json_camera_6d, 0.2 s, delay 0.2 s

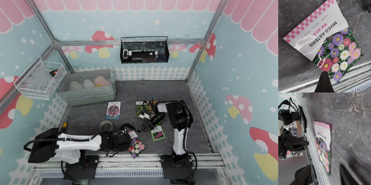R 30 279 853, -75 66 7, 39 35 86, 50. L -88 363 783, 33 44 84, 94 -18 -27, 0. Camera 889, 0 -62 -78
{"right": {"position": [0.030, 0.279, 0.853], "rotation": [-0.543, -0.664, 0.514, 0.386, 0.346, 0.855], "gripper": 0.050}, "left": {"position": [-0.088, 0.363, 0.783], "rotation": [-0.032, -0.881, 0.472, 0.944, -0.181, -0.275], "gripper": 0.000}}

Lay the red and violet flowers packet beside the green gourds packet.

{"right": {"position": [0.026, 0.299, 0.839], "rotation": [-0.592, -0.633, 0.499, 0.354, 0.351, 0.867], "gripper": 0.050}, "left": {"position": [-0.085, 0.361, 0.790], "rotation": [-0.057, -0.893, 0.447, 0.936, -0.204, -0.288], "gripper": 0.000}}
